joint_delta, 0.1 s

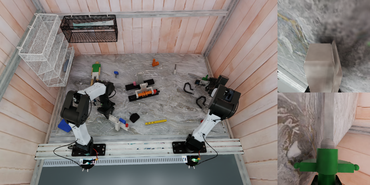R joints -32 114 57 21 -18 -100, 454 -527 44, 81 -15 -56, 55 -14 83, 20. L joints -20 106 66 -72 11 -74, 204 195 30, -42 -5 -91, 76 -57 -32, 24. Camera -148 -5 966, 49 0 -87, -2 -100 -1

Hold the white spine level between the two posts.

R500499498503500500480 L500500500500500500476
